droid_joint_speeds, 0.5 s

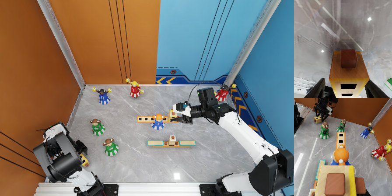R joints 19 82 71 -37 -50 -60, 295 -65 253, 16 86 -48, 96 -1 29, 43. L joints 39 93 53 -66 2 -9, 157 426 35, -18 -19 -97, 74 -67 0, 64. Camera -122 63 883, 64 0 -77, 0 -100 0

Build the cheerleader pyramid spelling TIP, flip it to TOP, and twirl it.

[0.00, 0.00, 0.00, 0.00, 0.00, 0.00, 1.00, 0.00, 0.00, 0.00, 0.00, 0.00, 0.00, 0.32]
